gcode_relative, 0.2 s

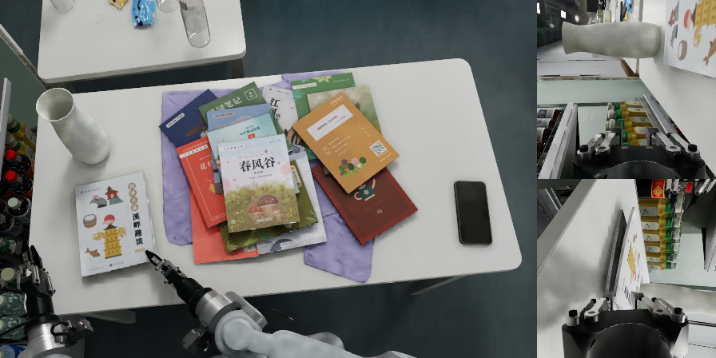R 446 220 35, 74 59 -33, 25 21 94, 25. L 500 464 108, 96 20 -18, -17 -4 -98, 30. Camera 185 -4 1133, 33 -7 -94, -20 -98 0

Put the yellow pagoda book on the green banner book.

T1 G91 G1 X-11.4 Y-5.1 Z-4.1 A-3.6 B5.2 C-0.1 S26.3
T2 G91 G1 X0.0 Y0.0 Z0.0 A0.0 B0.0 C0.0 S30.1
